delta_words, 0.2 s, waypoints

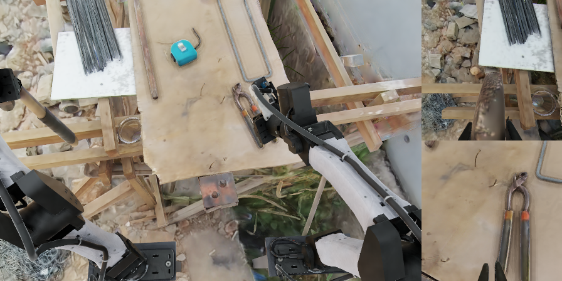R 112 732 368, -38 75 54, 85 5 53, 4. L -464 596 391, -11 79 60, 98 0 17, 27. Camera 872, -1 92 39, 100 1 0

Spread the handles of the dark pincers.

R right 16 down 27 near 4 tipnear 6 cw 3 tipright 4 close 4 L left 1 down 2 away 1 tipaway 1 cw 1 close 27
